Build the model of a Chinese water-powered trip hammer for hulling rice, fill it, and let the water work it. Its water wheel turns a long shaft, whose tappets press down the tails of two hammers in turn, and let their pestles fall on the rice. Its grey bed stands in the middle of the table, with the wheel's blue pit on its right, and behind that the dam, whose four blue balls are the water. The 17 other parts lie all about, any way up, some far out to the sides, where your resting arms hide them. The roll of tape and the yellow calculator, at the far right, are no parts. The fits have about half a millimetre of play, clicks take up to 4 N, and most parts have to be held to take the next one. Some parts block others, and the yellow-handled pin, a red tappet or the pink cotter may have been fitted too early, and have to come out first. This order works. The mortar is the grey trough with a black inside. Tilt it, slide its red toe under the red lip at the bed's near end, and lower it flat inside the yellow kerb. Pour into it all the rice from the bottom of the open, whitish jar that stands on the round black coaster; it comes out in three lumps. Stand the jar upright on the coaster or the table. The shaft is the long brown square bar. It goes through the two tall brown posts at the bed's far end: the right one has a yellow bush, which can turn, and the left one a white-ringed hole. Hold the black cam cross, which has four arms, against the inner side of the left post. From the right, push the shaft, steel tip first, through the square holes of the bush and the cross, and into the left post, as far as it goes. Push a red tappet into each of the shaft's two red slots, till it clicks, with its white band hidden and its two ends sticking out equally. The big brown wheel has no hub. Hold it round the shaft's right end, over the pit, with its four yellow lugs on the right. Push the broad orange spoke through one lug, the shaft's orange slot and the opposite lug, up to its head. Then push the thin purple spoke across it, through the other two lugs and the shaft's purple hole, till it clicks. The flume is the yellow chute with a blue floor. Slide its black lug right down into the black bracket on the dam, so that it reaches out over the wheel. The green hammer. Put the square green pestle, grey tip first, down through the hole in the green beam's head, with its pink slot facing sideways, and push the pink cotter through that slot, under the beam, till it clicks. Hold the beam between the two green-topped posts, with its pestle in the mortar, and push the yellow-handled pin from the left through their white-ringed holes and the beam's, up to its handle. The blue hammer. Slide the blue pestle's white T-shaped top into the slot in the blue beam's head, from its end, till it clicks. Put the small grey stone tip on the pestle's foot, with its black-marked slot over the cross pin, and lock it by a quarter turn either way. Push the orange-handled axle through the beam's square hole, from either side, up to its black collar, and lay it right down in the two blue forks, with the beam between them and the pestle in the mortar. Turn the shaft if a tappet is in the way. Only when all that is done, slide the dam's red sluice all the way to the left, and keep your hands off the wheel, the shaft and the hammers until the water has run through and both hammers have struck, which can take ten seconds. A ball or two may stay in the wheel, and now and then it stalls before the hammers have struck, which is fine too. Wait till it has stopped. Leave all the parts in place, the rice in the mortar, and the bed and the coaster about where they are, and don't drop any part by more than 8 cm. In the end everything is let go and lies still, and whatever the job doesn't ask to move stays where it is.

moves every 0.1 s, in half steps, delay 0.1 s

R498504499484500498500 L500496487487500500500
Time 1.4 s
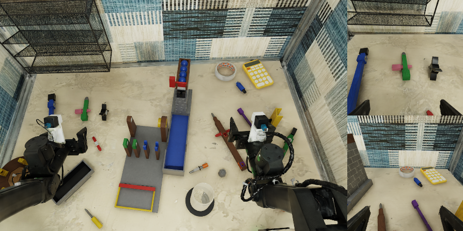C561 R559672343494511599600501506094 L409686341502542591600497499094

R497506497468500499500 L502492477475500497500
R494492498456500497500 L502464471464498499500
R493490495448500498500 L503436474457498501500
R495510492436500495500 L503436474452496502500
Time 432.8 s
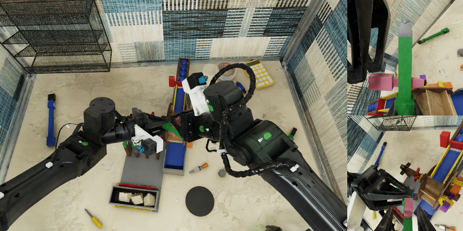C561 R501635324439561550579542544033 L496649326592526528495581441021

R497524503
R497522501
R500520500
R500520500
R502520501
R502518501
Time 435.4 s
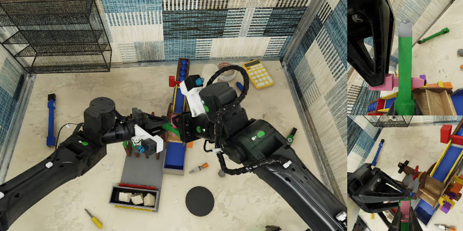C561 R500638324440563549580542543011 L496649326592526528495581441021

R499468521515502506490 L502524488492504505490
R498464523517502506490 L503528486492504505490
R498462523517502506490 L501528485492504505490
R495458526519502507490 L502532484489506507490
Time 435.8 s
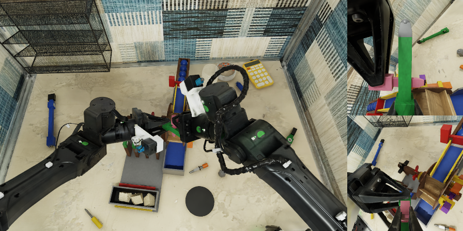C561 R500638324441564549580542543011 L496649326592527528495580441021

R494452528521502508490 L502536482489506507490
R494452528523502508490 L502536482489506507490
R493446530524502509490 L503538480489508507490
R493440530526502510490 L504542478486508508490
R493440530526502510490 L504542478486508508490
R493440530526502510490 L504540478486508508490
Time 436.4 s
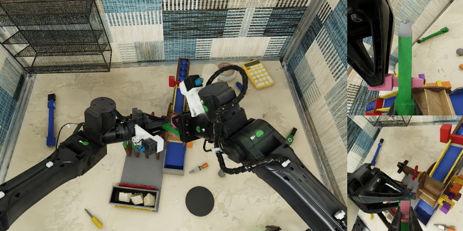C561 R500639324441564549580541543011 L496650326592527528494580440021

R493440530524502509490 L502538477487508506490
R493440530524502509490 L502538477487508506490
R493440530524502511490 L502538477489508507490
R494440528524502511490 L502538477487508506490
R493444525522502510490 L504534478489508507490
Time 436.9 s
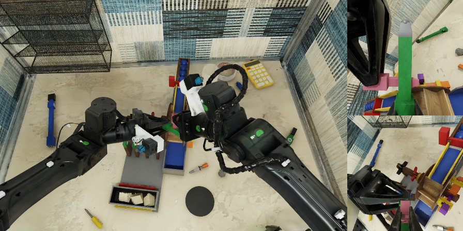C561 R501637326442563551581540543011 L496651326592528527494579439021

R491456518517500511490 L502528482492506505490
R493474506510498508490 L502514490
R503512492 L496492505505498498490
R507528486489498494490 L496480511510496495490
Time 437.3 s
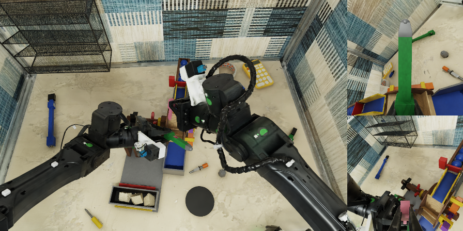C561 R498627330438551560578540548011 L497657321592534520488573433021

R507530486489498494490 L496480511510496495490
R507530486489500494490 L498480510510498495490
R507528486489500494490 L498480510508498496490
R506520489493500495490 L498484506505498498490
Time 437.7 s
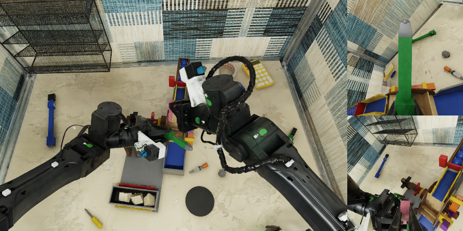C561 R499629330438553558579540547011 L497657322592533521488575435021

R502508494 L499488504
L499488504
L499490504
L497490503
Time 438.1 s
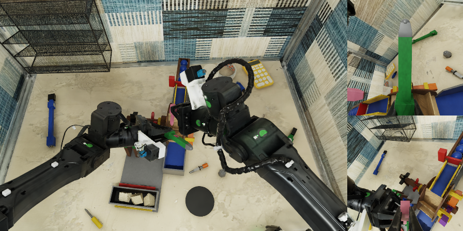C561 R499631329439555557579539546011 L497656322592532521489575435021

L499492504
L499494504
L499498504
hold
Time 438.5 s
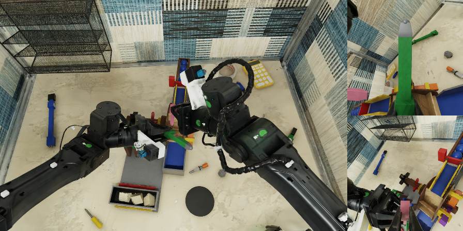C561 R499631329439555557579539546011 L497655322592532522489576436021

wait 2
L478496507507490509490
L457496512514480520490
R500510489505488493490 L436490511522472527490
R497522480508474484490 L427494507526468533490
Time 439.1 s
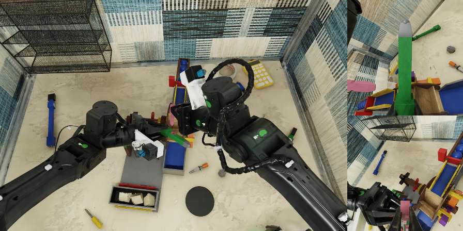C561 R499631328439555557579539546011 L494653323590534529490579439021

R495536468513462477490 L422506503524466539490
R495546462512454473490 L420522502521464542490
R497546463512458474490 L420530502518464543490
R498538465508462477490 L420530502518464543490
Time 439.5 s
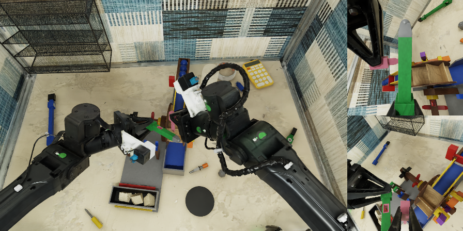C561 R499636325436558550574529561011 L483645324578537550488587453021

R497532467510464480490 L420526502519464541490
R497530469510466480490 L421522501521464540490
R499540463509460476490 L420518502521462540490
R499548457510456474490 L420516502521462540490
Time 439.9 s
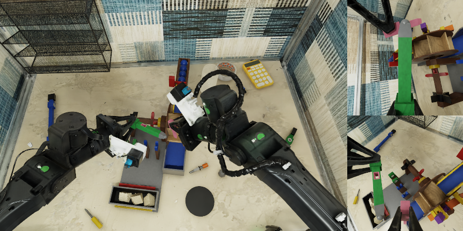C561 R498640321435562543566518573011 L471643325560540569482591463021

R498556452509452469490 L423512501521464540490
R499562451510450467490 L421514501521464540490
R499560451510448467490 L423512501521464540490
R497564450510446467490 L423510501521464540490
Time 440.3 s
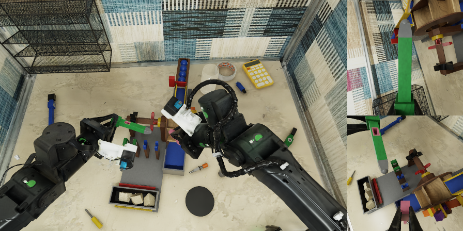C561 R499645316436568535551504586011 L459639325541537584473592472021

R497568450508446467490 L434510501519468535490
R497572450506448466490 L444510501516472532490
R497574450504448465490 L468512501511482521490
R499574451505448463490 L484512503508490514490
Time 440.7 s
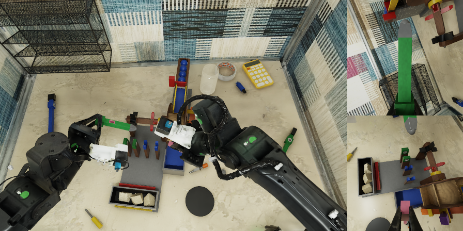C561 R498651310438574526529491595011 L449638325522533592463590477021

R502574454505450463490 L495514502504496508490
R505574453508450462490 L502514501
R508576454508450462490 L504514500
R510574455508452460490 L504514500
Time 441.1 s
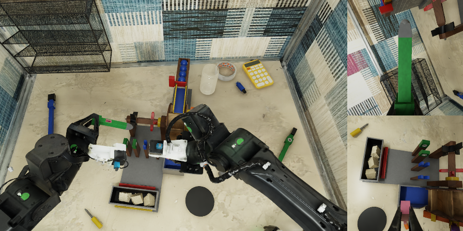C561 R497659304444581517503482598011 L447638325518531593460589478021

R510574457506452460490 L504512500
R512574457506452460490 L504508501
R514574456506452460490 L504504501
R517572455506452460490 L502504501
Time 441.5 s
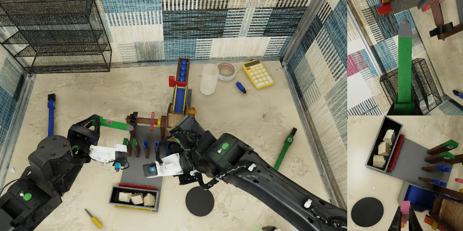C561 R496666298454588511476476594011 L447639325517531593459589478021

R515570454506452460490 L502504501
R516570457508454460490 L502506501
R519572456509454459490 L502506501
R520572456509454459490 L502506501
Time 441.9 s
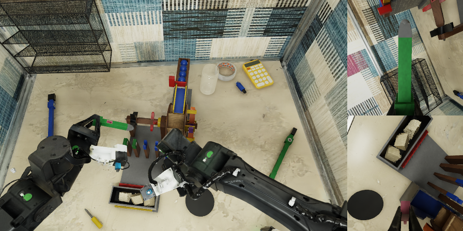C561 R495673292465593508452474584011 L447639325518531593459589478021

R520570458507454458490
R522568459507454458490
R522568459510454457490
R523566460510454457490
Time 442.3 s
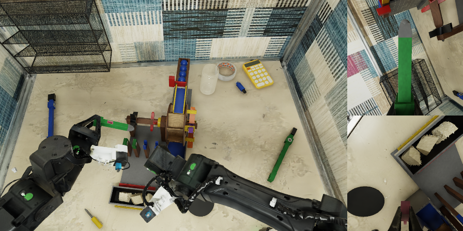C561 R495681286477597509430477568011 L448640325518531593459589478021

R523566462512454457490
R524564464512454457490
R522564463508456460490
R521558467507462464490
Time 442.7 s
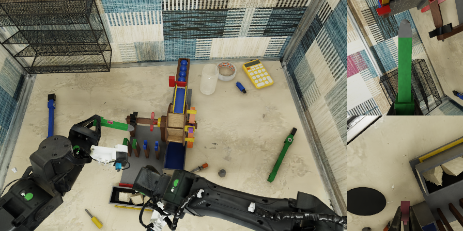C561 R494689280489599512413485548011 L448640325518531593459589478021

R522550474505470468490
R524546481503480474490
R526544488501488479490
R527542491499494480490
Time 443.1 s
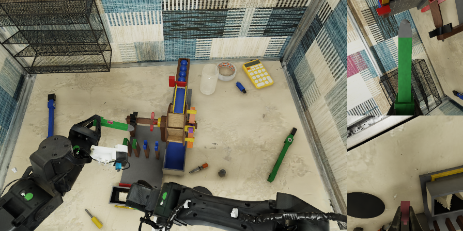C561 R494694276495599515407490534011 L448640325518531593459589478021

R527540491498494482490
R523538489495496483490
R526540488495496483490
R526540488495496483490
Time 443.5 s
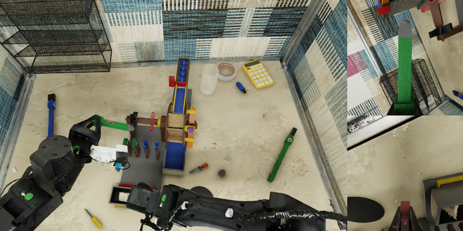C561 R494697276496599516406491533011 L448640325518531593459589478021

R526534488495496483490
R526528488495496483490
R523522489495496483490
R526520488495496483490
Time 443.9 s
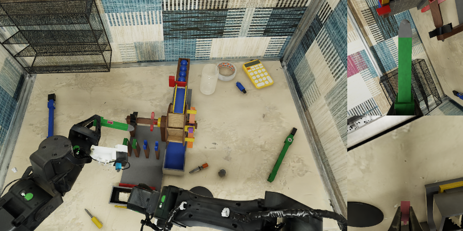C561 R494699276496599516406491533011 L448640325518531593459589478021

R528520489496496482490
R528520489495496483490
R525518490495498483490
R522510491496498488490
